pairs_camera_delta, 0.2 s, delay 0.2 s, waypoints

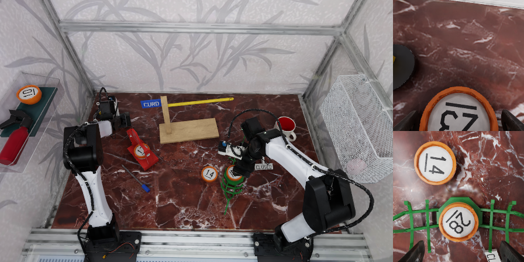R 163 133 928, -29 45 84, 33 -78 53, 83. L -383 -59 1152, -12 -18 98, 99 -13 10, 87. Camera 945, 1 -57 -82

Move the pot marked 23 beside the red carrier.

R: position x=+0 y=+0 z=-1 rotation rx=-0.4 ry=+0.0 rz=-0.2 grip=+1 | L: rotation rx=+0.0 ry=+0.1 rz=+0.2 grip=-28
